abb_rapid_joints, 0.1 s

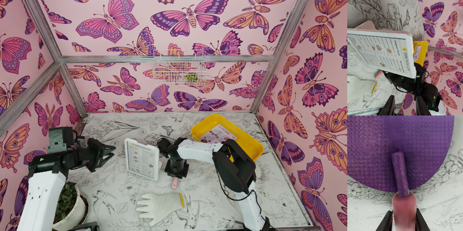R joints 47 121 86 -55 0 65, 268 -20 20, -1 -1 -100, -32 -95 1, 23. L joints 10 57 60 -55 42 -55, 258 233 274, 56 -59 -58, 48 -34 81, 24. Camera -130 25 852, 70 -4 -71, -4 -100 2
T_ROB_R: MoveAbsJ [46.9,121.4,85.7,-54.6,0.5,65.2], vmax, fine, tool0;
T_ROB_R: g_MoveTo 23.4;
T_ROB_L: MoveAbsJ [9.7,57.0,60.1,-54.6,42.1,-55.4], vmax, fine, tool0;
T_ROB_L: g_MoveTo 24.4;

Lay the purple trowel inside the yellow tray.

T_ROB_R: MoveAbsJ [47.7,121.7,85.4,-53.4,0.4,65.4], vmax, fine, tool0;
T_ROB_R: g_MoveTo 0.0;
T_ROB_L: g_MoveTo 25.2;
